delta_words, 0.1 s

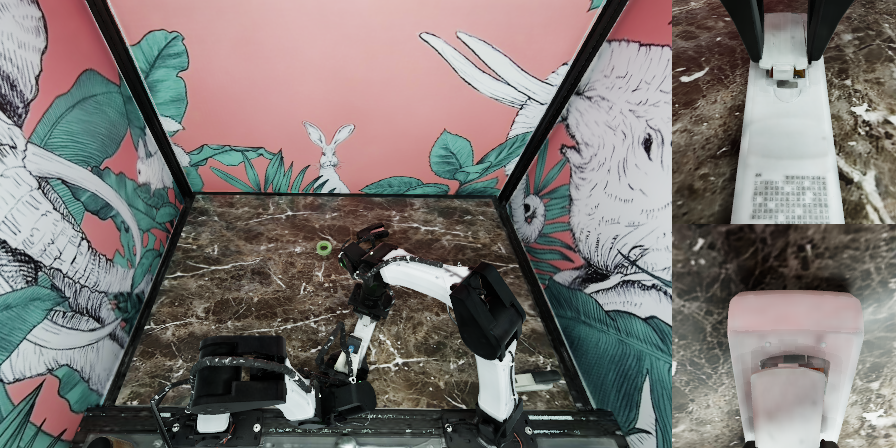R 92 845 382, -4 100 -9, 92 1 -39, 23. L 56 874 289, 34 50 80, 92 -2 -39, 48. Camera 889, 1 77 64, 100 -1 0

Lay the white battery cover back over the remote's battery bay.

R right 2 up 1 near 1 tipaway 0 close 5 L right 0 close 15
